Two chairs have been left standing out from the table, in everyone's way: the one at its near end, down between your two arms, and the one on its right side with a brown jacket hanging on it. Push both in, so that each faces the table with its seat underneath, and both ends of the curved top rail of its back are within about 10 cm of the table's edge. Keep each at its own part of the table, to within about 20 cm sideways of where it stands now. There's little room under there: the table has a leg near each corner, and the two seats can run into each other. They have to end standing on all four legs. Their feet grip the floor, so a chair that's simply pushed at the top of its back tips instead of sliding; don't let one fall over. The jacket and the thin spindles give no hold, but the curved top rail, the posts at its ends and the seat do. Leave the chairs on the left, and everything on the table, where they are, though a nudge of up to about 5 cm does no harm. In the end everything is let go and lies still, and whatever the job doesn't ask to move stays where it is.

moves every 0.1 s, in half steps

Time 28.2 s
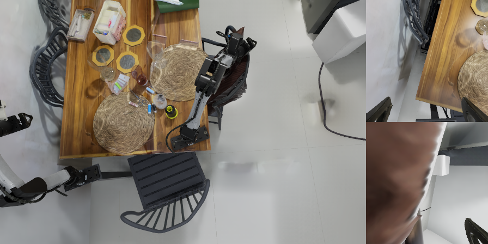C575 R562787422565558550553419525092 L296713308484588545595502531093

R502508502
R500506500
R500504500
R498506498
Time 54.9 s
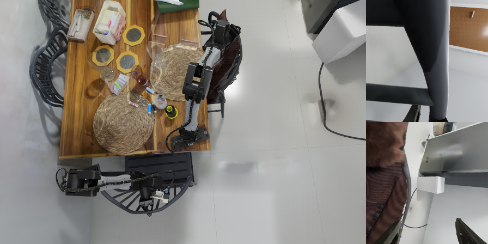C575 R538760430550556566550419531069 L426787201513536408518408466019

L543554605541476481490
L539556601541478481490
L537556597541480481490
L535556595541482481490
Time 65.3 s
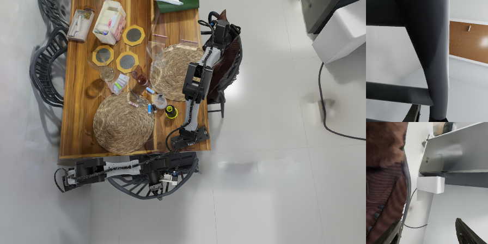C575 R538760430550556566550419531069 L438787220521538410522408466019

L501416518474502496490
L497422516476502496490
L489426513478502498490
L483432511480504499490
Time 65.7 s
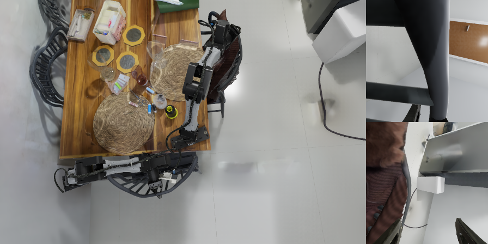C575 R538760430550556566550419531069 L438785222521537409522408467019

L473436510480506499490
L465438512482506501490
L459442513484506501490
L453448513486506503490
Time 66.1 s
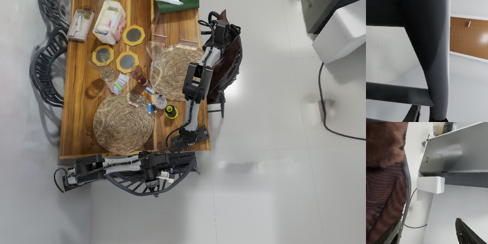C575 R538760430550556566550419531069 L433785224517537409521408467019

L445452516488508505490
L439454518489510507490
L451472511494508504490
L466492502498508500490
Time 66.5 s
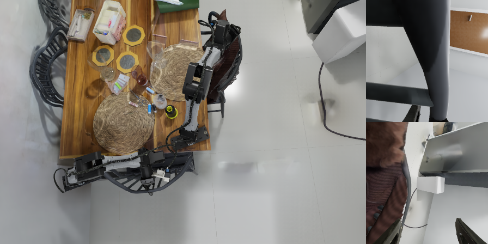C575 R538760430550556566550419531069 L427784226513536408519408466019

L478506494502506498490
L481518491506506496490
L482516493506506496490
L490510501504504496490
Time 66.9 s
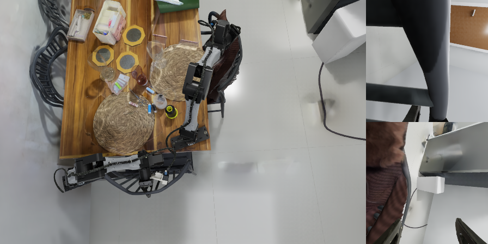C575 R538760430550556566550419531069 L423786223509537408518408465019

L503498510
L511494515
L511494515
L511494515
L511494515
L511494515
L511494515
L511494515
L511494515
L511494515
L511494515
L505490516502496498540
L501486516500496498540
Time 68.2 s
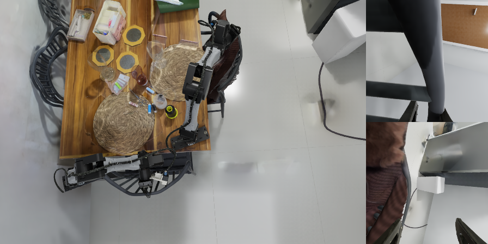C575 R538760430550556566550419531069 L424787224510538408516408463041

L498474530498496500540
L490460529496498504537
L485428547495500508532
L477404565493502512515
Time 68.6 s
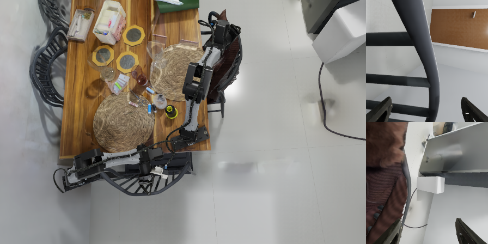C575 R538760430550556566550419531069 L426783232514540410512409461092

L472374562493502514500
L463356548491502517500
L455366515488504521500
L458370495488506521500
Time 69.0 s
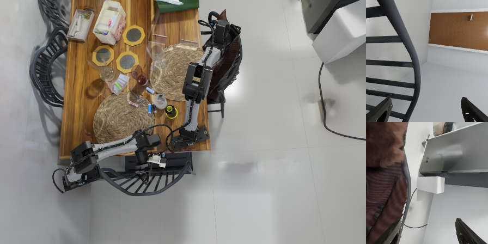C575 R538760430550556566550419531069 L426770243517541410511409461092

L465402484489506517500
L471432482489502517500
L473454480489502517500
L477462482491500515500
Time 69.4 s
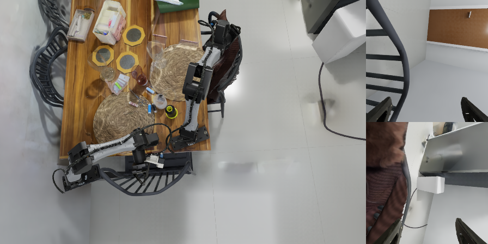C575 R538760430550556566550419531069 L424762243514540409512409461092

L479464483491500515500
L481466485491500513500
L483468487493500512500
L489474489493498510500
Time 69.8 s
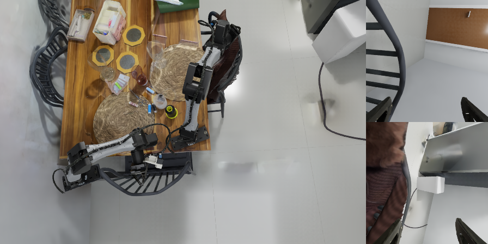C575 R538760430550556566550419531069 L423760242512539409515408463092

L493482491493498508500
L497490492496498506500
L498496494496498506500
L498498494496498506500
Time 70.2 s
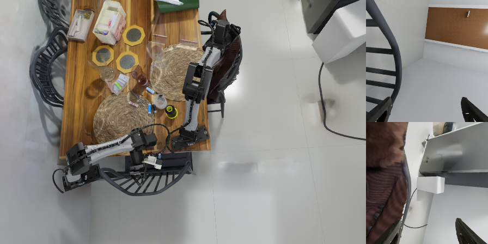C575 R538760430550556566550419531069 L422758242512538408516408464092

L498498496
hold
hold
hold
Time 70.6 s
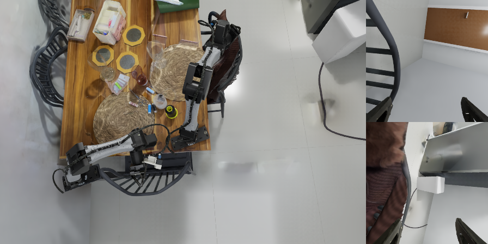C575 R538760430550556566550419531069 L422758241512538408517408465092

L496502500
hold
hold
hold
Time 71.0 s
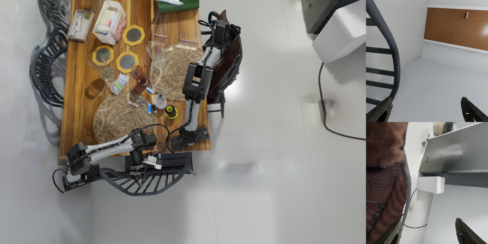C575 R538760430550556566550419531069 L422758241512537408517408465092

hold
hold
hold
hold
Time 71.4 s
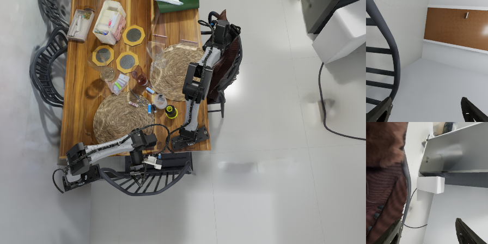C575 R538760430550556566550419531069 L422758241512537408517408465092

hold
hold
hold
hold
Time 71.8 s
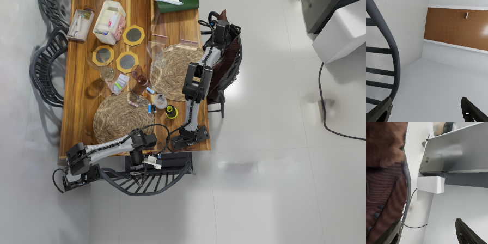C575 R538760430550556566550419531069 L422758241512537408517408465092

done
